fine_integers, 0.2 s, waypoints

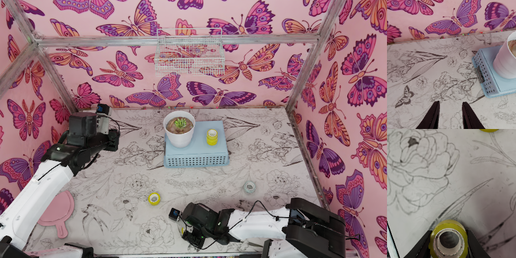R 116 -29 18, 20 47 -86, 92 -39 0, 44. L 379 228 258, 78 -14 -61, -18 -98 0, 30. Camera -125 -51 892, 63 -1 -77, -2 -100 0
11583,-2897,1787,-23083,-15350,-6347,4409,37914,22753,25816,27342,-2395,13550,3015

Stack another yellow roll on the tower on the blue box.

11917,-2972,2583,-23301,-15064,-6442,3364,37904,22748,25843,27355,-2381,13550,3050
